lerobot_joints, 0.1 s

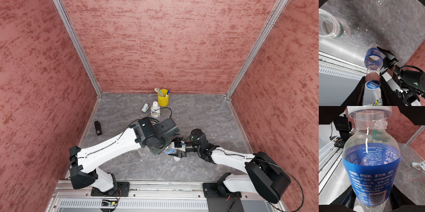R joints 36 76 24 21 -45 -38, 193 -20 117, 8 92 -38, 97 2 25, 61. L joints -63 86 93 -77 -6 -101, 156 23 243, 24 -26 -94, 57 -74 35, 29. Camera -118 51 875, 64 -1 -77, 1 -100 2
{"right_j1.pos": 36.1, "right_j2.pos": 76.1, "right_j3.pos": 24.2, "right_j4.pos": 21.2, "right_j5.pos": -44.8, "right_j6.pos": -37.7, "right_grip.pos": 67, "left_j1.pos": -63.0, "left_j2.pos": 86.1, "left_j3.pos": 93.2, "left_j4.pos": -76.8, "left_j5.pos": -6.3, "left_j6.pos": -101.3, "left_grip.pos": 32}

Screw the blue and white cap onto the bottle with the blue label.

{"right_j1.pos": 36.1, "right_j2.pos": 76.1, "right_j3.pos": 24.2, "right_j4.pos": 21.2, "right_j5.pos": -44.8, "right_j6.pos": -37.7, "right_grip.pos": 22, "left_j1.pos": -62.8, "left_j2.pos": 85.1, "left_j3.pos": 90.4, "left_j4.pos": -73.8, "left_j5.pos": -5.9, "left_j6.pos": -100.7, "left_grip.pos": 0}
